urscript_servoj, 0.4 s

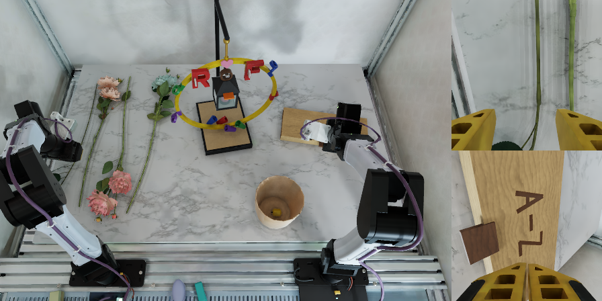R joints -4 90 51 -10 3 -85, 407 -352 90, 65 -11 -75, 73 -15 66, 0. L joints 30 103 72 -44 6 35, 343 473 62, 28 3 -96, -12 -99 -6, 43. Camera -158 -9 950, 50 -1 -87, -1 -100 1
servoj([-0.0629, 1.5706, 0.8939, -0.1666, 0.0510, -1.4875]) # right
rq_move(255) # right
servoj([0.5241, 1.7967, 1.2487, -0.7651, 0.1000, 0.6156]) # left
rq_move(137) # left

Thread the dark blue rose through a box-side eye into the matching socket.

servoj([-0.0626, 1.5762, 0.9092, -0.1680, 0.0557, -1.4912]) # right
servoj([0.5234, 1.8000, 1.2544, -0.7590, 0.1021, 0.6196]) # left
